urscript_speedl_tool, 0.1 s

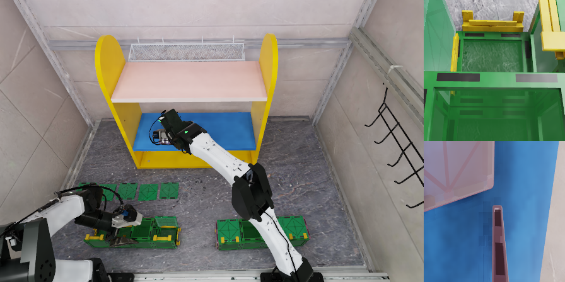R -104 692 626, -1 63 77, -1 -77 63, 6. L -260 809 282, 75 66 -1, -1 0 -100, 81. Camera 888, -1 77 64, 100 1 0

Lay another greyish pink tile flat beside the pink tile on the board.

speedl(in_tool([0.000, 0.000, 0.000, 0.00, 0.00, 0.00]), a=5) # right
rq_move(255) # right
speedl(in_tool([0.000, 0.000, 0.000, 0.00, 0.00, 0.00]), a=5) # left
rq_move(68) # left
